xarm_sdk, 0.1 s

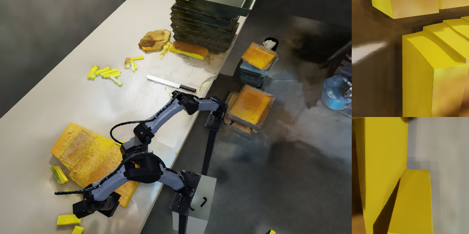R 253 212 21, 1 19 -98, -9 -98 -19, 10. L 271 430 27, -3 -33 -94, -8 -94 33, 0. Camera -130 682 1187, 24 -56 -79, -92 -39 0
right.set_servo_cartesian([252.7, 211.6, 21.0, -169.3, 0.4, -5.2])
right.set_gripper_position(92)
left.set_servo_cartesian([270.8, 429.6, 26.6, 160.6, 0.1, -4.7])
left.set_gripper_position(0)

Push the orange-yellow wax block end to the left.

right.set_servo_cartesian([252.5, 205.5, 22.0, -171.4, -0.9, -5.3])
right.set_gripper_position(95)
left.set_servo_cartesian([270.3, 432.4, 27.2, 160.0, 0.2, -4.9])
